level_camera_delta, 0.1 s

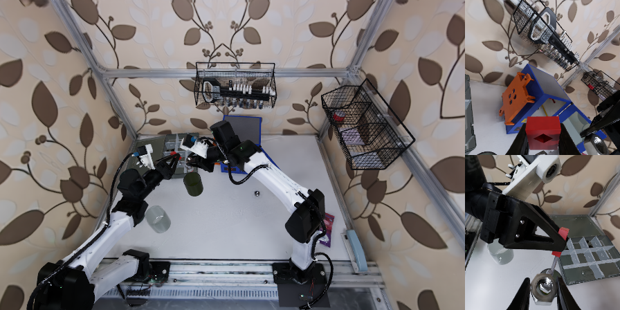R -163 579 441, -88 47 13, 9 -11 99, 26. L -229 594 470, 55 -4 83, 63 -63 -45, 28. Camera 895, -1 78 63, 100 2 0

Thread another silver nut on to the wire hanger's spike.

R489506507497502504474 L500500500500500500472
